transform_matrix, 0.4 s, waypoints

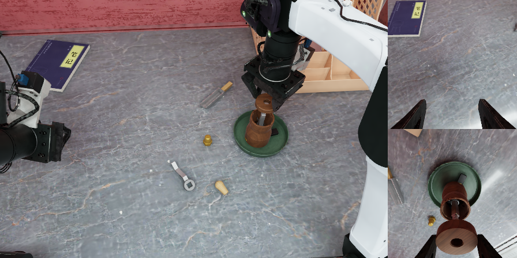R 332 -172 149, -1 -1 -100, -76 -65 1, 47. L 264 261 164, 67 -18 -72, -25 -97 0, 64. Camera -117 4 714, 56 -3 -83, -5 -100 0
right matrix: 0.648 -0.762 -0.013 0.332 -0.762 -0.648 -0.006 -0.172 -0.004 0.014 -1.000 0.149; gripper: 0.047
left matrix: 0.702 -0.251 0.667 0.264 -0.179 -0.968 -0.176 0.261 0.689 0.004 -0.724 0.164; gripper: 0.064

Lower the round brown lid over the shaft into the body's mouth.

right matrix: 0.647 -0.762 -0.013 0.332 -0.762 -0.647 -0.006 -0.172 -0.004 0.013 -1.000 0.142; gripper: 0.001
left matrix: 0.702 -0.251 0.667 0.264 -0.179 -0.968 -0.176 0.261 0.690 0.005 -0.724 0.164; gripper: 0.063
